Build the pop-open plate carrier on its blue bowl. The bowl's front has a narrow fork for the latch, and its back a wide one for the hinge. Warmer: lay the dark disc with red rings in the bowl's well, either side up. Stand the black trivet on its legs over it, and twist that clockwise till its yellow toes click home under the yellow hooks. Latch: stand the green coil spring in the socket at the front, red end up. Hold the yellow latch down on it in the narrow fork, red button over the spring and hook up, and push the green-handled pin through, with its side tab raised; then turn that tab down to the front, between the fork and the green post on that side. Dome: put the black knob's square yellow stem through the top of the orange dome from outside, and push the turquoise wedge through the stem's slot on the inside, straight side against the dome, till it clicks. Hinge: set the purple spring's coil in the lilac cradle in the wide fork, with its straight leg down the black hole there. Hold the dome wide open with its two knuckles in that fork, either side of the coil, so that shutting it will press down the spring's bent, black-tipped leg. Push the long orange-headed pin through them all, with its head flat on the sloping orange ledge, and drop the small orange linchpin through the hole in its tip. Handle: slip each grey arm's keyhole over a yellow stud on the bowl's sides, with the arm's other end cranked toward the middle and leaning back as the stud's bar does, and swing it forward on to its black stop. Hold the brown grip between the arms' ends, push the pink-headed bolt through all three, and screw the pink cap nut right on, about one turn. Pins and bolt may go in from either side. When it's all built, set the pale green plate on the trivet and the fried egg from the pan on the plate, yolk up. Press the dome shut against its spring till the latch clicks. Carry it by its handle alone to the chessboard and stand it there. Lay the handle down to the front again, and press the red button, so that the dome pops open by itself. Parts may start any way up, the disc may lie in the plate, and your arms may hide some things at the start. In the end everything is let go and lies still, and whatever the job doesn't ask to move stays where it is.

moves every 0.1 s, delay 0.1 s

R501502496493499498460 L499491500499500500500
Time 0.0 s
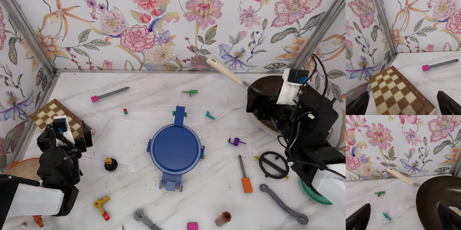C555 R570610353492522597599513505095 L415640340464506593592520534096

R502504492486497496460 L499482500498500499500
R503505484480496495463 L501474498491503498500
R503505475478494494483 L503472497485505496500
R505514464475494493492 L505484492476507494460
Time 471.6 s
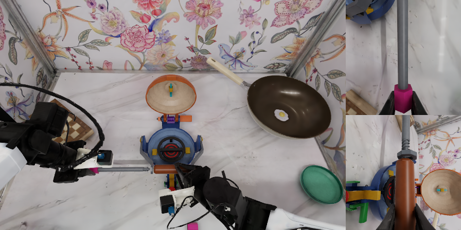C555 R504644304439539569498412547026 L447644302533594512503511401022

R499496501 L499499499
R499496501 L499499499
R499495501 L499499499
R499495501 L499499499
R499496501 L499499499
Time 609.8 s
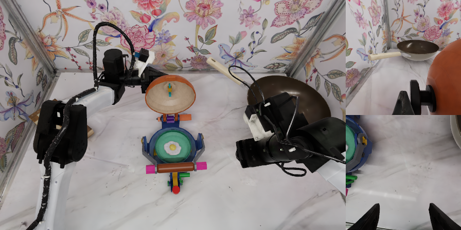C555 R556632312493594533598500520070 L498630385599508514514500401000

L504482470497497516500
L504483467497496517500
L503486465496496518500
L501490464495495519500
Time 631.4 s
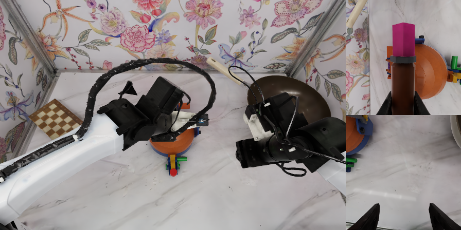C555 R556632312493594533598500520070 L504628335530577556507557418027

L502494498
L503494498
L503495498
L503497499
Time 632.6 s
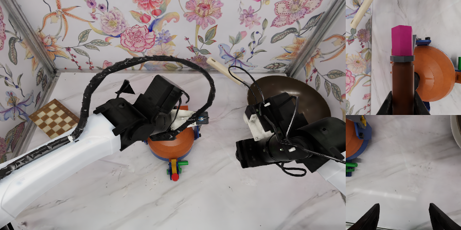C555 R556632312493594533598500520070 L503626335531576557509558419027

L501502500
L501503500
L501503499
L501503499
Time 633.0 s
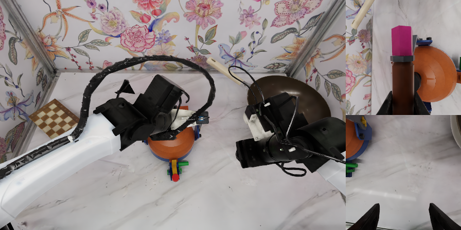C555 R556632312493594533598500520070 L504625335531575558509558419026

L500504499
L499504499
L499504499
L499504499499501501514
L500504499499501501505
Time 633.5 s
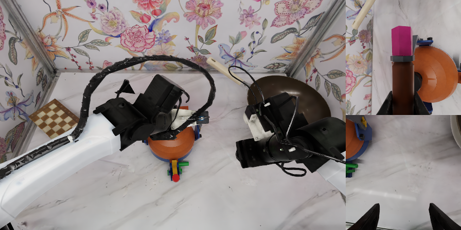C555 R556632312493594533598500520070 L504625335532574559509559420029

L498509497497500503500
L492533492491500509495
L488558488485499515500
L486562488483499516500
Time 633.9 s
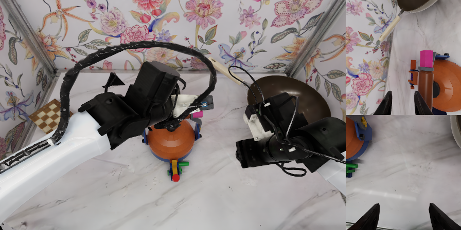C555 R556632312493594533598500520070 L507611338541562567516567428032

L487556488485499514500
L487538493488498510500
L487529497489497508500
L486526503490497508500
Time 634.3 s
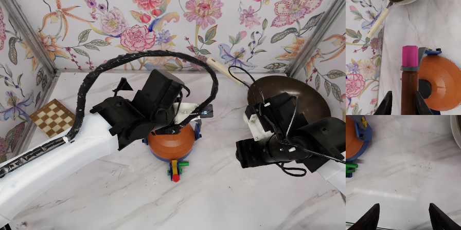C555 R556632312493594533598500520070 L507619338538568563512564424031

L486525508490498509500
L487523506491499508500
L490505507496499504500
L494491504
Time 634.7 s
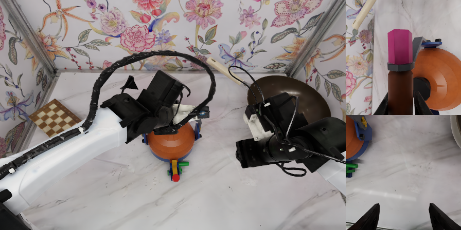C555 R556632312493594533598500520070 L505628341531575558510558419031

L496488506
L496489508
L496492506
L496492506500499500500
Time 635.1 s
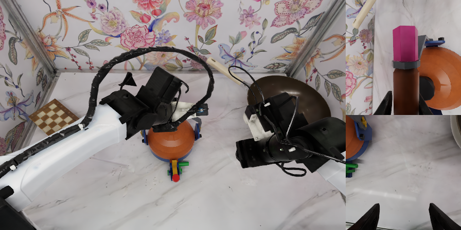C555 R556632312493594533598500520070 L504627342531576558509558419031

L495491508
L495490507
L495490506
L496490504
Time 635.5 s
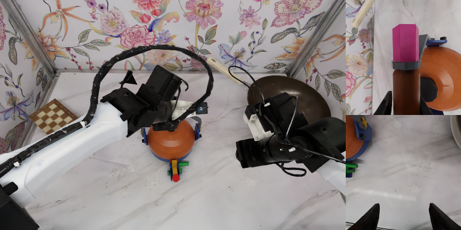C555 R556632312493594533598500520070 L504627343531576557510558419031

L496490504
L496490504
L496490503
L496490503
L497491502
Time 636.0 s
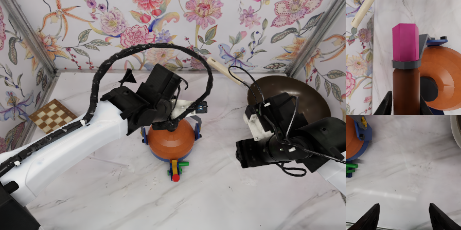C555 R556632312493594533598500520070 L503627344531576557509557418031

L498492502
L500493501
L500494501
L500495501
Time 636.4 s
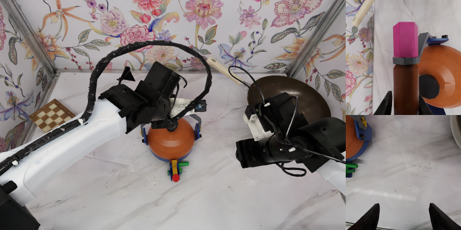C555 R556632312493594533598500520070 L503626344531576557509557418031

L500495501
L500495501
L500496501
L500496501
L501496501
L500496501
L500496501
L500496501
L500496501
L501496501
L500496501
L500496502
L500497503
L500497503501499499468
L501497502501499499468
L501497502501500499476
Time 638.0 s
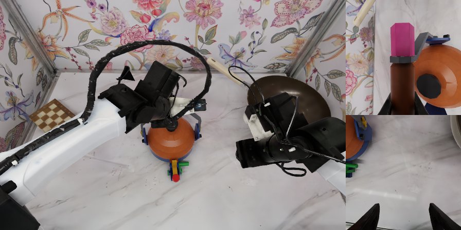C555 R556632312493594533598500520070 L503626344530576557510557419024

L501497502501500499476
L501497502501500499476
L500497500500500500490
L499498499499500501490
L498496498
L497494497498500502490
L497490497497500502490
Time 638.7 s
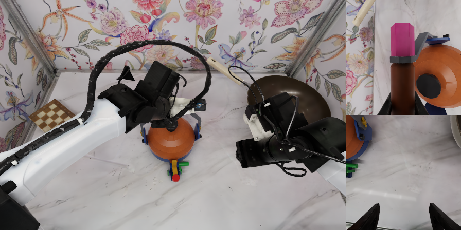C555 R556632312493594533598500520070 L503626344530576557510557418024

L497487497498500502490
L499483498
L500479499
L502474502
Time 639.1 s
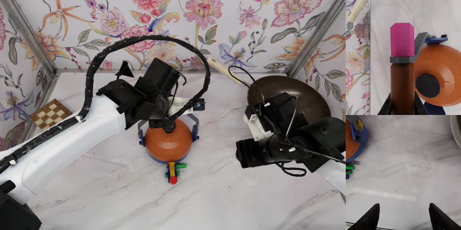C555 R556632312493594533598500520070 L501625342528580553509553416024

L505469505505501498490
L509465509507501496490
L512461513510501493490
L513461514511501492490
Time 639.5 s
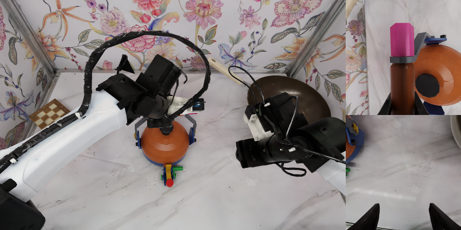C555 R556632312493594533598500520070 L500625341524584549507549413024

L513462514512501492490
L513462514512501492490
L513462514512501492490
L513462514512501491490
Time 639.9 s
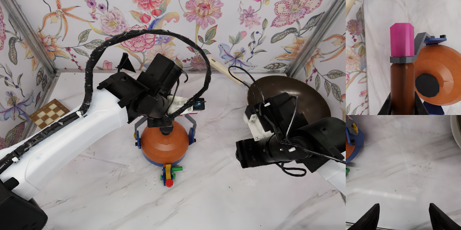C555 R556632312493594533598500520070 L500625341524584549507549413024

L512462513512501491490
L512464513512501492490
L511467512511501492490
L509474510510501493490
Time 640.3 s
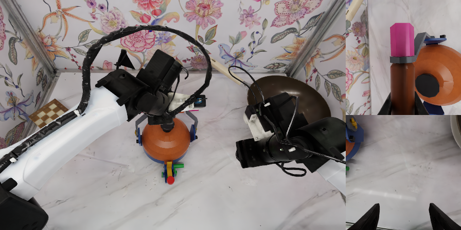C555 R556632312493594533598500520070 L501621342526582551508551414024

L508481508508500494490
L505486505506500496490
L503488503504500497490
L502490501503500497490
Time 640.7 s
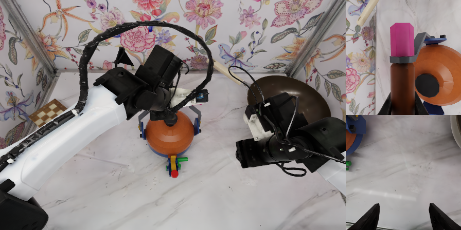C555 R556632312493594533598500520070 L502618344528579555509555417024

L502491500503500498490
L502491501503500498490
L502491501503500498490
L501491501503500498490
L501492501503500498490
L501494502502500498490
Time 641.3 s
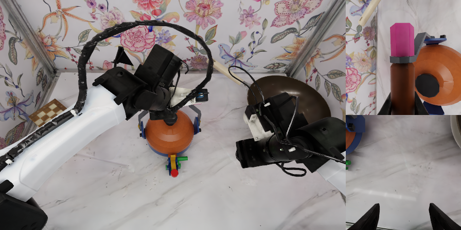C555 R556632312493594533598500520070 L502617345528578556509556417024

L502497502
L503500503
L503502503
L503501503
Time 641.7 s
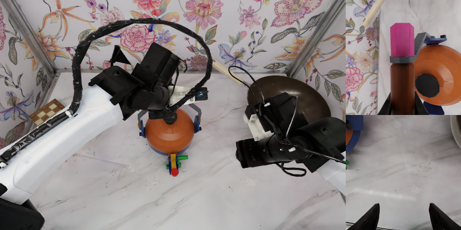C555 R556632312493594533598500520070 L502616344529577557510557418024

L503501503
L503501503
L503501503
L503501503
L503501503
L503501503
L500499503
L497496503
L489493504501498499490
L481491504
L469488506500496499490
L459486505500495499490
L452485504500494500490
L449487501500495500490
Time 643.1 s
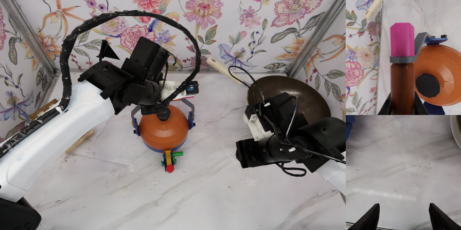C555 R556632312493594533598500520070 L492613348527577558515556419024

L459491499500497500490
L461497498499498500490
L463500499498498500490
L467501499497499499490
